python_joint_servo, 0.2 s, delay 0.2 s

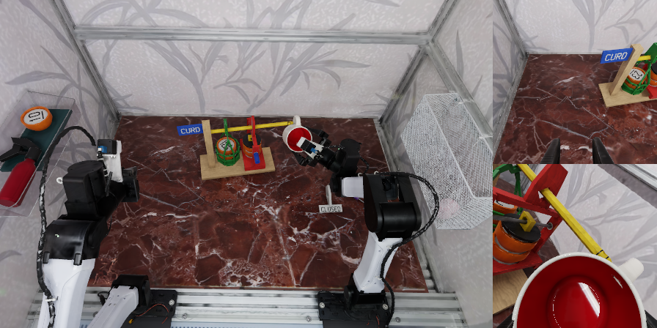R joints 3 113 53 54 -43 -43, 489 -167 174, 70 71 -6, 58 -51 64, 85. L joints -2 43 64 -50 -1 -1, 246 302 334, 87 0 -49, 0 -100 0, 28. Camera -146 6 945, 57 0 -82, 2 -100 1
right.servo_j([0.051, 1.966, 0.931, 0.941, -0.754, -0.754])
right.gripper.move(0.085)
left.servo_j([-0.027, 0.754, 1.120, -0.872, -0.026, -0.026])
left.gripper.move(0.028)

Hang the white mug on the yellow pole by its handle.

right.servo_j([0.073, 1.973, 0.934, 0.934, -0.748, -0.752])
right.gripper.move(0.068)
